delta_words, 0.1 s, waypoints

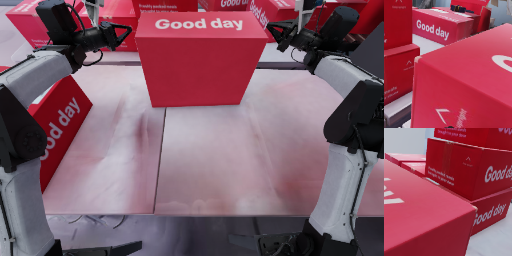R 281 256 594, -79 -5 62, 61 -18 77, 0. L -207 270 564, 76 5 65, 65 -16 -74, 0. Camera 555, 3 84 54, 100 -3 0

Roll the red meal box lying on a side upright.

R down 23 away 10 tipnear 3 cw 1 L left 2 down 17 away 5 tipnear 1
